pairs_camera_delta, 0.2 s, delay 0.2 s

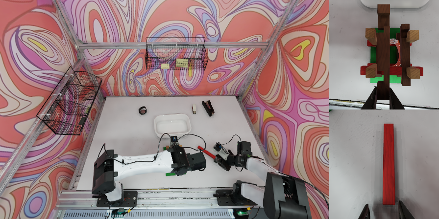R 314 298 874, -51 20 84, 62 -59 52, 34. L 48 252 723, -5 19 98, 100 -7 6, 15. Camera 885, 0 -64 -77

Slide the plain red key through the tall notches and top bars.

R: position x=-3 y=-2 z=+8 rotation rx=+1.1 ry=+0.5 rz=-0.2 | L: position x=+2 y=+1 z=+0 rotation rx=-1.1 ry=+0.7 rz=-0.6 grip=-15
